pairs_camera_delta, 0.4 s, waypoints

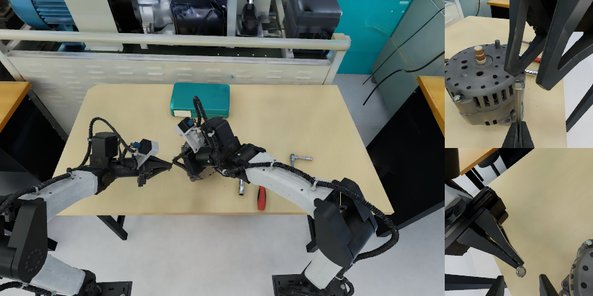R -125 30 762, -81 7 59, 50 -46 74, 31. L -167 54 794, 92 -1 38, 25 79 -57, 3. Camera 844, 2 -57 -82

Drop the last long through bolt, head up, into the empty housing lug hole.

R: position x=-8 y=-4 z=+2 rotation rx=+0.5 ry=-0.7 rz=+0.1 grip=+1 | L: position x=+0 y=-2 z=-1 rotation rx=+0.4 ry=+0.0 rz=+0.0 grip=-3
